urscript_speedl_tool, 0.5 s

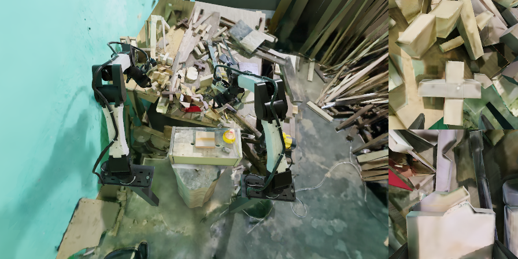R 151 936 633, -38 92 5, 75 28 60, 78. L -241 889 738, 33 91 24, 64 -2 -77, 50. Camera 1020, 2 89 46, 100 -2 0

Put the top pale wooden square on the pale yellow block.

speedl(in_tool([0.018, -0.002, -0.042, -0.03, 0.07, -0.01]), a=5) # right
rq_move(74) # right
speedl(in_tool([0.000, 0.000, 0.000, 0.00, 0.00, 0.00]), a=5) # left
rq_move(117) # left
